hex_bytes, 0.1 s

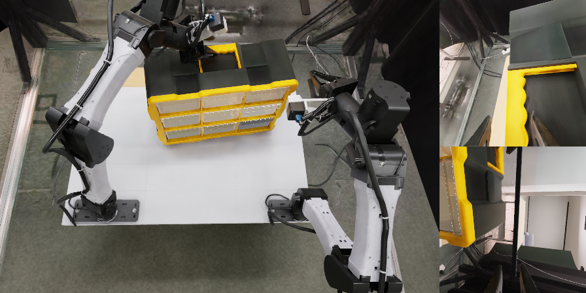R 244 538 373, -38 28 88, -5 -96 29, 16. L 12 612 517, 75 59 29, 17 25 -95, 39. Camera 934, 5 93 35, 100 -5 0

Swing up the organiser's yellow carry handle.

7F58277F77F87F97DFD268008008008008008008FE
